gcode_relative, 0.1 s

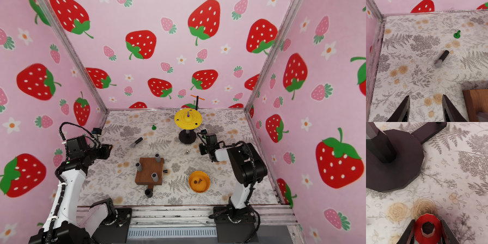R 395 -191 24, 66 20 -73, 29 -96 0, 34. L 289 346 207, 75 -7 -66, -9 -100 0, 43. Camera -126 -56 898, 64 0 -77, -1 -100 -1

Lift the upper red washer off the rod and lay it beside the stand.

T1 G91 G1 X-0.5 Y0.1 Z-3.2 A0.0 B0.0 C0.0 S28.3
T2 G91 G1 X0.0 Y0.0 Z0.0 A0.0 B0.0 C0.0 S44.2
